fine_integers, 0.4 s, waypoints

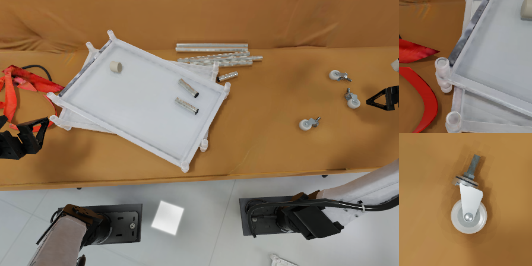R 317 -588 89, 40 9 -91, 16 -99 -3, 75. L 240 384 166, 83 -10 -54, -11 -99 1, 91. Camera 43 3 567, 36 -5 -93, -5 -100 4
31717,-58836,8906,-30013,-2300,-6410,7472,24024,38356,16603,27044,-1473,14681,9147

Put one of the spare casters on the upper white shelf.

35673,-58081,200,-30097,-2272,-6498,7512,24003,38335,16580,27041,-1481,14664,9174
